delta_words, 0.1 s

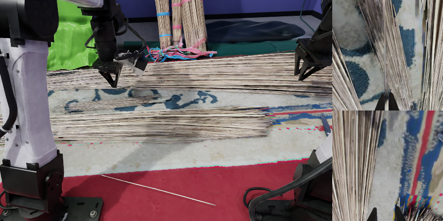R 391 322 521, -3 99 16, 11 16 -98, 18. L -172 359 544, -1 100 -4, -12 -4 -99, 4. Camera 432, -1 66 75, 100 2 0

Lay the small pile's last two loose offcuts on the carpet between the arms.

R right 0 close 1 L right 16 up 9 near 29 tipaway 1 cw 1 close 4
